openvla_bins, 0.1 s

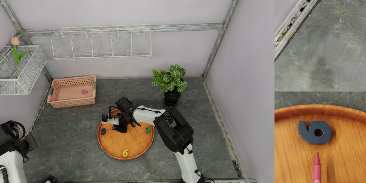R -130 211 919, -58 53 62, -2 -77 64, 7. L -508 247 752, -30 20 93, 82 -45 36, 44. Camera 876, -2 -64 -76

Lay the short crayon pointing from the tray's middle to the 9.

128 128 128 127 129 128 9 128 128 128 128 128 128 116
